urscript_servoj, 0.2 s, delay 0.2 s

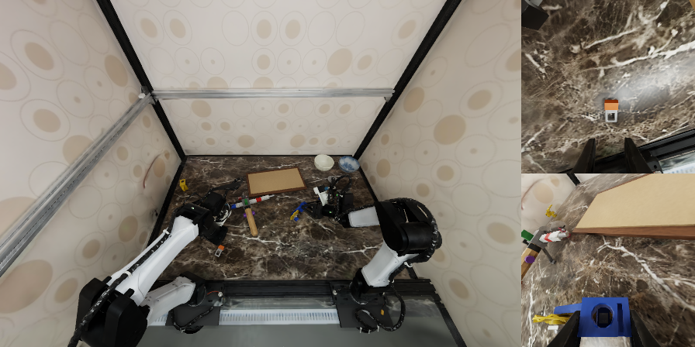R joints 2 104 33 28 -51 2, 349 -164 50, 45 79 -43, 55 -62 -56, 40. L joints -22 67 48 -65 -1 4, 183 235 112, 10 -4 -99, -43 -90 -1, 28. Camera -55 64 799, 63 -1 -77, -1 -100 0
servoj([0.0337, 1.8136, 0.5768, 0.4958, -0.8883, 0.0399]) # right
rq_move(148) # right
servoj([-0.3821, 1.1747, 0.8436, -1.1393, -0.0103, 0.0674]) # left
rq_move(180) # left

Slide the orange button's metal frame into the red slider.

servoj([0.0321, 1.8272, 0.5640, 0.5196, -0.9263, 0.0298]) # right
rq_move(255) # right
servoj([-0.3776, 1.1844, 0.8301, -1.1669, 0.0004, 0.0710]) # left
rq_move(184) # left
